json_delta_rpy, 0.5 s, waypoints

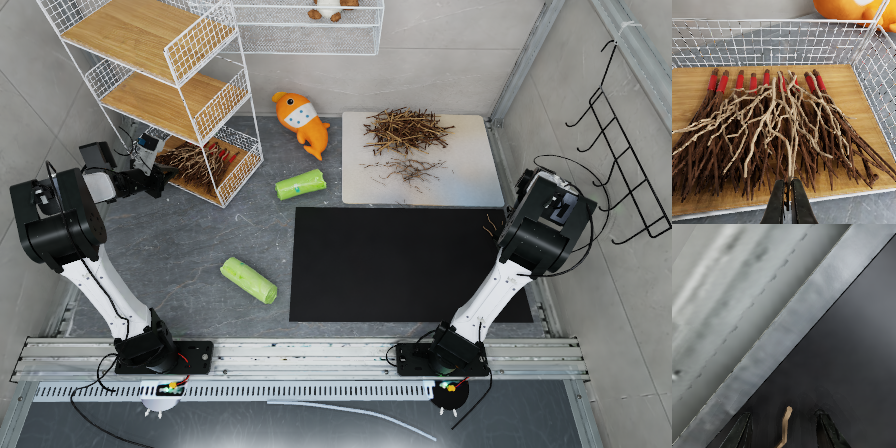R 271 -512 16, -16 -10 -98, -63 77 2, 38. L 461 363 80, 69 -51 -51, -56 -82 6, 4. Camera -173 -47 891, 51 -2 -86, 0 -100 3

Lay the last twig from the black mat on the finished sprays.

{"right": {"position": {"x": 6.2, "y": 4.5, "z": -0.9}, "rotation": {"roll": 1.0, "pitch": -2.0, "yaw": 1.1}}, "left": {"position": {"x": 4.6, "y": -1.2, "z": 1.0}, "rotation": {"roll": 0.6, "pitch": 0.6, "yaw": 1.1}, "grip": 0.00}}
